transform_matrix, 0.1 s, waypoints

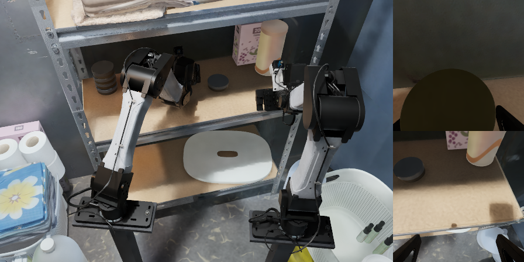R 420 -194 84, 75 19 -63, 24 -97 0, 94. L 600 133 44, 95 20 -23, 22 -98 2, 94. Camera -417 -24 823, 67 6 -74, 9 -100 0
right matrix: 0.610 0.241 0.755 0.420 0.148 -0.970 0.191 -0.194 0.779 -0.004 -0.628 0.084; gripper: 0.094
left matrix: 0.225 0.215 0.950 0.600 0.069 -0.976 0.205 0.133 0.972 0.020 -0.235 0.044; gripper: 0.094

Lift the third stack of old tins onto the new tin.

right matrix: 0.612 0.246 0.751 0.421 0.149 -0.969 0.196 -0.194 0.777 -0.008 -0.630 0.084; gripper: 0.095
left matrix: 0.258 0.212 0.943 0.599 0.046 -0.977 0.207 0.138 0.965 -0.010 -0.262 0.020; gripper: 0.095
